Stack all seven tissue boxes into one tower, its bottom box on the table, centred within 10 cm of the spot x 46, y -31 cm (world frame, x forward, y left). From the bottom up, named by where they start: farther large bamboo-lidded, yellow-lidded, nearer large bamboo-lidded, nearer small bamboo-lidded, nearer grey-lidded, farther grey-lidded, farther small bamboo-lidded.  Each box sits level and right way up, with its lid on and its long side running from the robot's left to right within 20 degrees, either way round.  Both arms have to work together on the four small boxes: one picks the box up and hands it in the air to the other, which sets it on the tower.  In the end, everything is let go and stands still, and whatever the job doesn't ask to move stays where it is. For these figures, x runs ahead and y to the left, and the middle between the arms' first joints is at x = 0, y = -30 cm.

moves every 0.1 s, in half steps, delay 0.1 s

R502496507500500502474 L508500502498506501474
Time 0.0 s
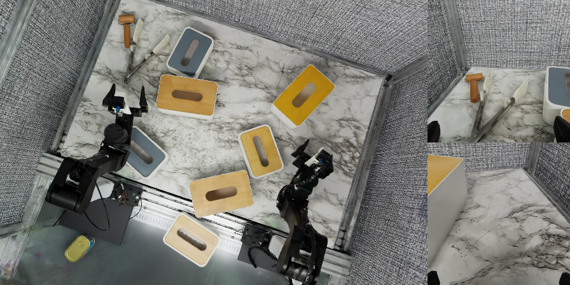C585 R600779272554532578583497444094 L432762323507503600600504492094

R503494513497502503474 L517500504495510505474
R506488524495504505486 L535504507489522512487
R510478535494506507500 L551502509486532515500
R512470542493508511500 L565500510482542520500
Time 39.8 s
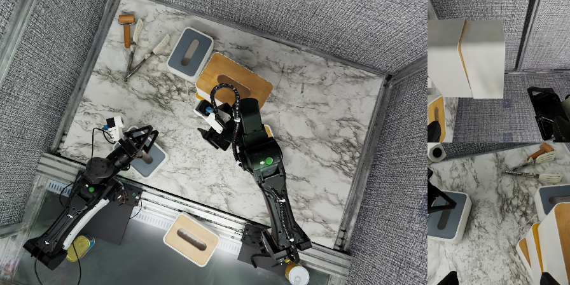C585 R498717284437568537553503585065 L460736282575500566500400500093

R480524464502512490500
R484524473502510490500
R479522468504508491500
R481528468504510491500
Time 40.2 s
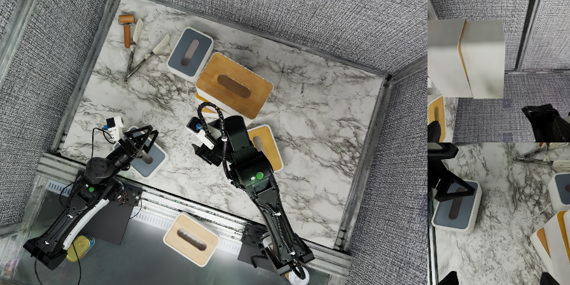C585 R495721274440572536554503584065 L460736282575500566500400500093

R485532471502510492500
R482532466504510493500
R482532466504512493500
R483532469504510493500
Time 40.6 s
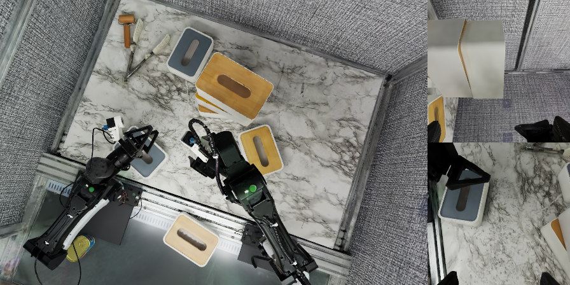C585 R492727265444575535555503584065 L460736282575500566500400500093

R482534466503510495500
R484538467505512495500
R484540465503512495500
R483538463505510495500
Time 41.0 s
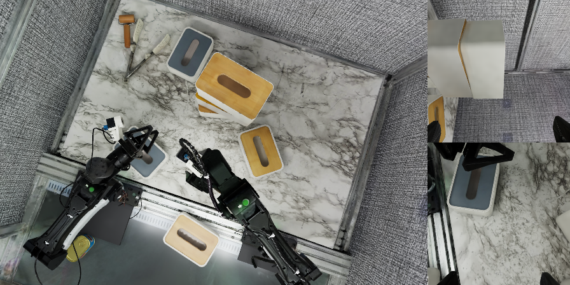C585 R489734255447578533555502584065 L460736282575500566500400500093

R484538465507512496500
R485542463505512495500
R485542461505512497500
R487542462506512500500
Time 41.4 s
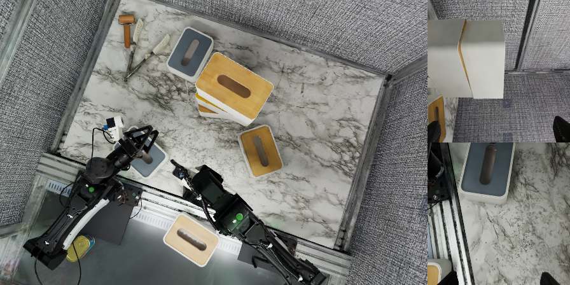C585 R487742244449580531555502584065 L460736282575500566500400500093

R488546458506512500500
R486546457506512500500
R486546459506512500500
R487548460506512500500
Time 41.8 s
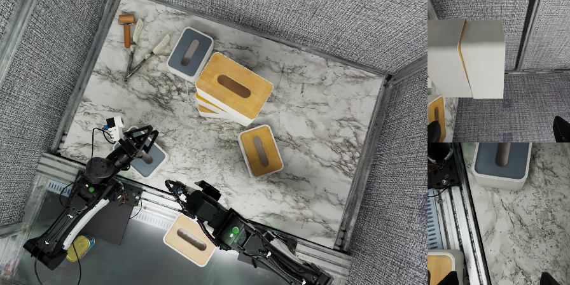C585 R486751232451582530554502584065 L460736282575500566500400500093

R491532479506512501500
R491530479508512502500
R490532475507512504500
R490546456508510502500
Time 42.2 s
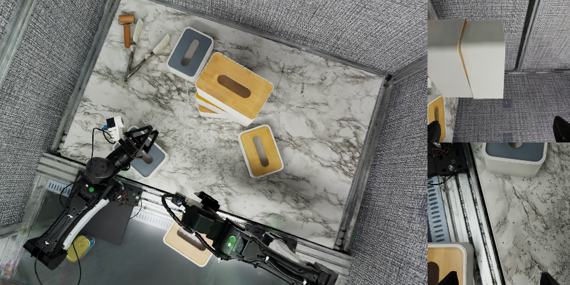C585 R486758224452583530555502583065 L460736282575500566500400500093

R492534473506510501500
R493532478507512504500
R492534473507512506500
R497548456507508504500
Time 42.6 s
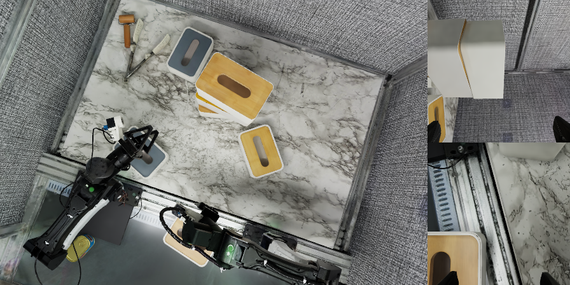C585 R486766215453583529555502584065 L460736282575500566500400500093

R495534472507508504500
R496528483507510504500
R495522486509510506500
R497526481507506504500
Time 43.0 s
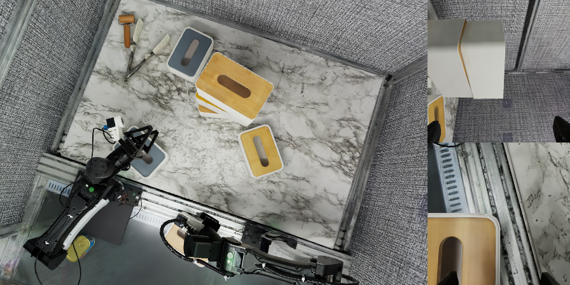C585 R487773206453584527554503584065 L460736282575500566500400500093

R498524483508506502500
R496516493507506504500
R495514497508506502500
R498512501508506502500
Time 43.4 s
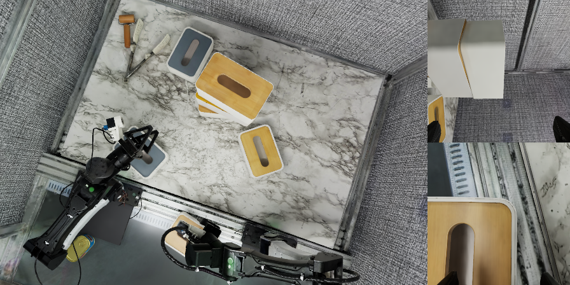C585 R488777201453584526552503585065 L460736282575500566500400500093

R498510501510504502500
R498510501510504501500
R498510501510504501500
R498508501508504500500
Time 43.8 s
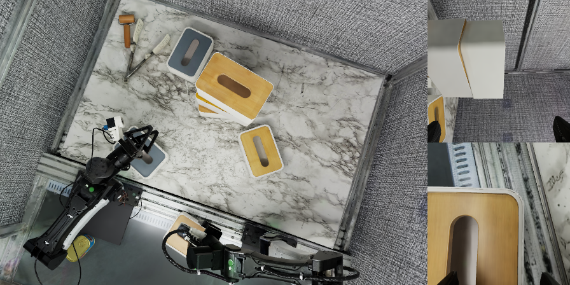C585 R489779199453584525551503586065 L460736282575500566500400500093

R499508506508504500500
R498504510508504500500
R495502511510506501500
R495500513510506502500
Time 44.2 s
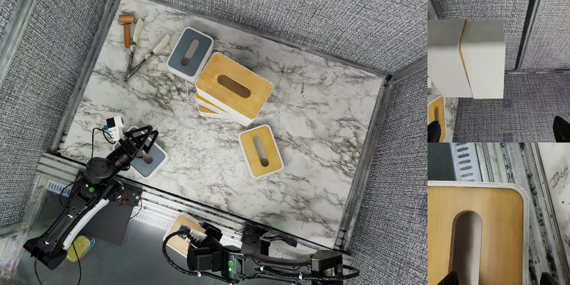C585 R489780198453585525550503586065 L460736282575500566500400500093

R495500513510506502500
R495500513508506500500
R495500511508504500500
R496500507506502500500
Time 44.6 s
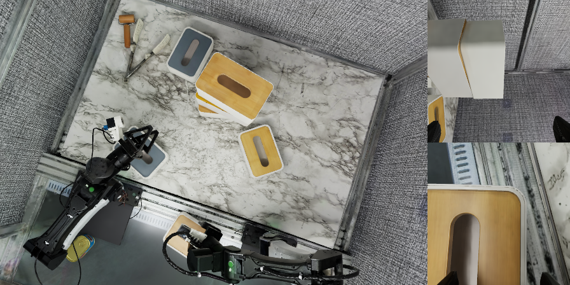C585 R489780198453584527552501586065 L460736282575500566500400500093

R497500505
hold
hold
hold
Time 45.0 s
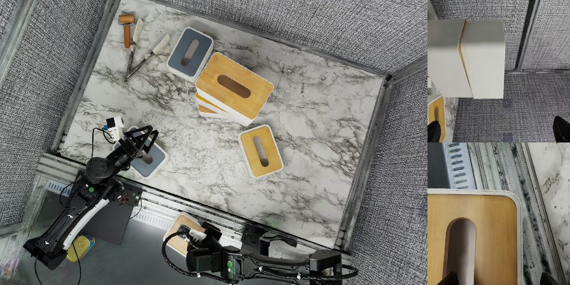C585 R489780199453583530553499585065 L460736282575500566500400500093

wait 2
R494512500498500500500
R488524505
R486538507
R488544505496500499500
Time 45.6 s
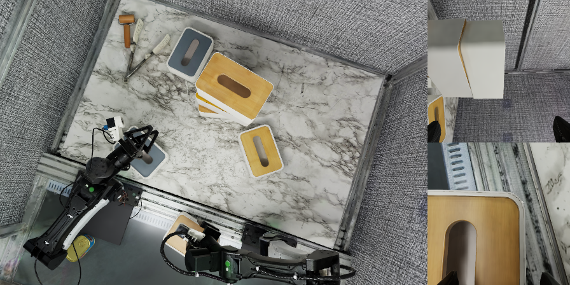C585 R488782199453583530553499585065 L460736282575500566500400500093

R491542504
R492538500
R494532499497498505500
R494528499497498503500
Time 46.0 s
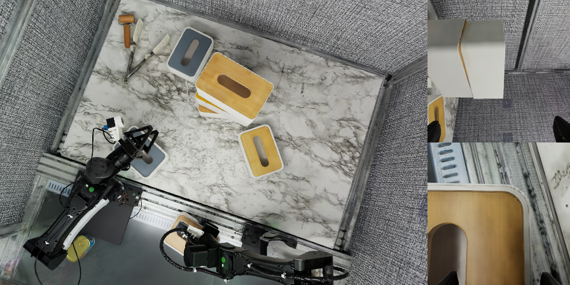C585 R487789200455584530554498584065 L460736282575500566500400500093

R492516498
R492508498
R497504497495498503467
R500504498496498501467
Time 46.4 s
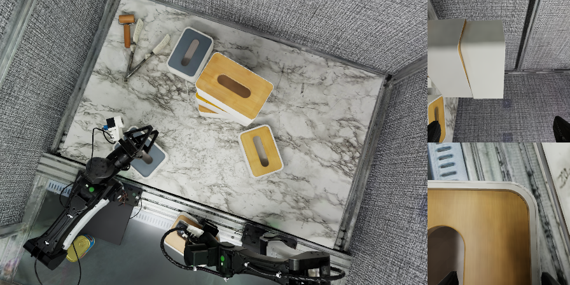C585 R486792200454583530554499584057 L460736282575500566500400500093

R503506497496498499482
R505506497496498499483
R505506497496498499483
R505506497
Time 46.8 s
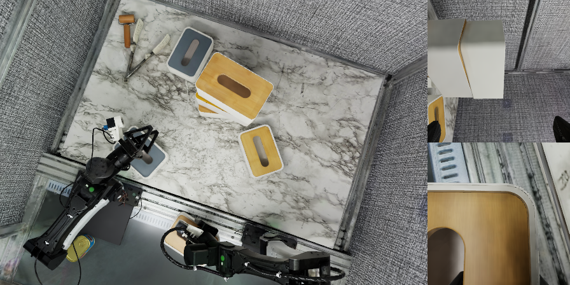C585 R486791200453583530553500585050 L460736282575500566500400500093

R507492496
R510478494
R512456495
R509436496
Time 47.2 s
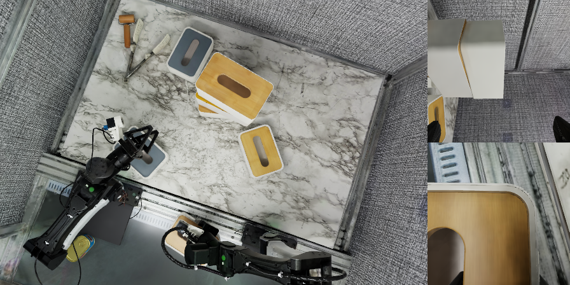C585 R487791200454584529553500585050 L460736282575500566500400500093

R510412511501498494490
R509394523501498494490
R504404526
R506410533
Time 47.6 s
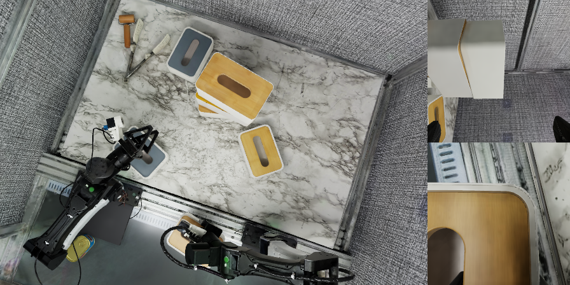C585 R490783202459587527553499585050 L460736282575500566500400500093

R511414538502498500490
R509404548503500505490
R503392552504502509490 L503500495500504500500
R503392552503500511490 L507502489498506500500
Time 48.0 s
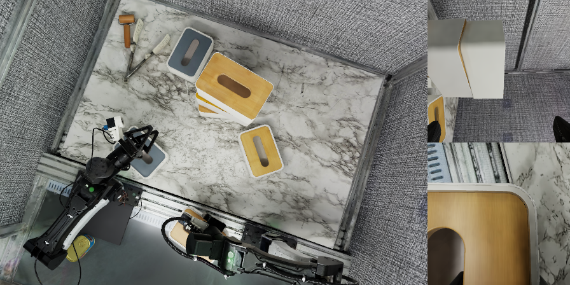C585 R493773208462588527555498584050 L460736282575500566500400500093

R505398553504500509490 L510502486498508501500
R512402552504500509490 L516502479498512501500
R513404553506500510490 L519500474500514500500
R512408550506500510490 L519496472500514498500
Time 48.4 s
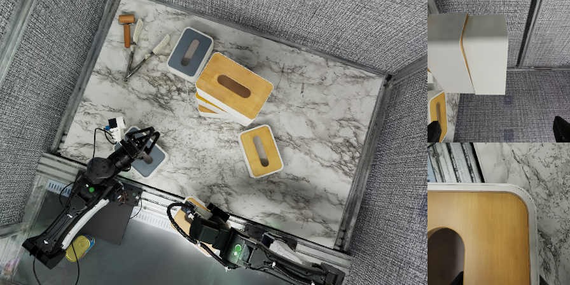C585 R496762218462588529559499581050 L461737280578502563501400502093

R512410552506500510490 L521496466500518498500
R513412555506500508490 L521496464500518498500
R511420554504500507490 L521498464500518498500
R512422557506500508490 L525498459500520500500
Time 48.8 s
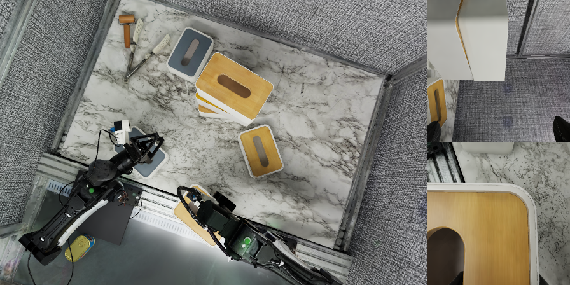C585 R500752228462587531563500578050 L465736275583501556501400501093

R512422559506498508490 L523498458500522498500
R512424557506498508490 L523498458500520498500
R509426564508500510490 L520496462500520498500
R508430566508500510490 L520496462500520498500
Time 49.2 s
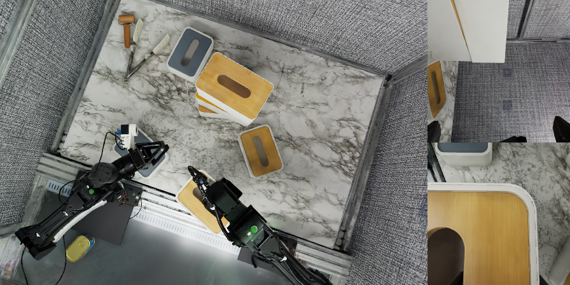C585 R504745239463587532566500575050 L469736269589501546501400501093

R509432572510502509490 L519496464500518498500
R501442554510500509490 L513496472500514498500
R497448551510500509490 L513496474500512498500
R496454547508500508490 L511496482500510498500
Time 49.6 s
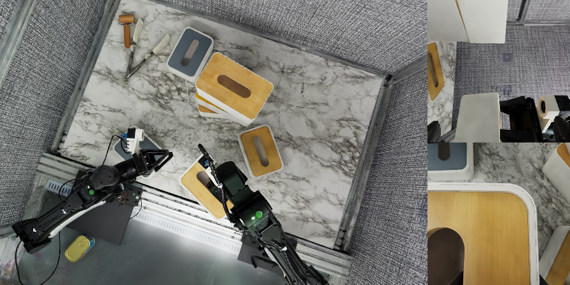C585 R507740249464586535570500572050 L472736263593501538501400501093

R497454553508502508490 L511496482500510498500
R496454548510502509490 L510496484500508498500
R495456538510500509490 L508496484500508498500
R492458523510498509490 L507494489
